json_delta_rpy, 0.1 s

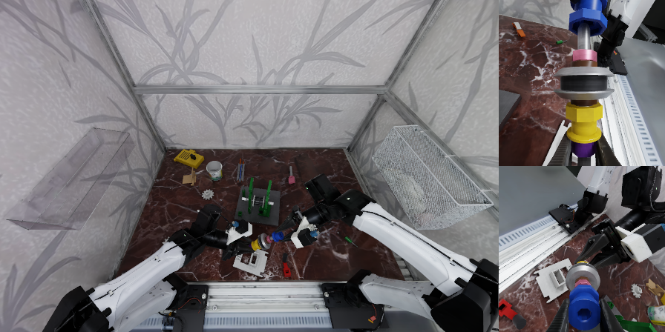R 141 -43 233, -28 83 -49, 70 53 49, 29. L 129 53 150, -11 -91 -40, -98 2 22, 22. Camera -51 61 800, 64 -1 -77, -1 -100 0

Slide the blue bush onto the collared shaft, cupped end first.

{"right": {"position": {"x": 1.6, "y": -3.1, "z": 1.8}, "rotation": {"roll": 0.9, "pitch": 0.5, "yaw": 0.7}, "grip": 0.19}, "left": {"position": {"x": -0.1, "y": -0.1, "z": -0.5}, "rotation": {"roll": 0.0, "pitch": 0.1, "yaw": -0.1}, "grip": 0.12}}
